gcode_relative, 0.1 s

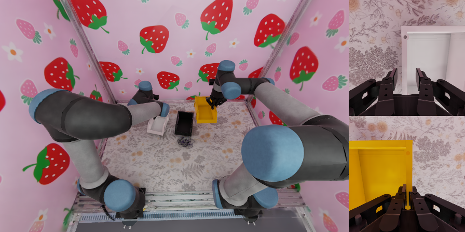R 482 -183 238, 0 0 -100, 0 -100 0, 3. L 528 234 89, 0 0 -100, -26 -97 0, 32. Camera -119 74 895, 63 -1 -78, -2 -100 0

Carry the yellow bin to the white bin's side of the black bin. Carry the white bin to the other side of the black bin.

T1 G91 G1 X0.0 Y0.0 Z0.0 A0.0 B0.0 C0.0 S0.4
T2 G91 G1 X0.2 Y-0.1 Z-1.7
